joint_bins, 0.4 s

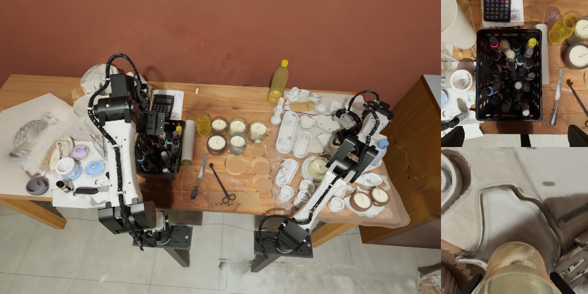R joints -37 142 132 -74 -16 -63, 433 -487 67, 25 17 -95, 46 -89 -4, 61. L joints 13 77 99 -84 6 11, 276 265 314, 47 0 -88, 0 -100 0, 94. Camera -191 6 968, 52 2 -85, 6 -100 1

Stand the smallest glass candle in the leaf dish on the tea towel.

128 127 125 130 128 128 152 128 128 128 128 128 128 255
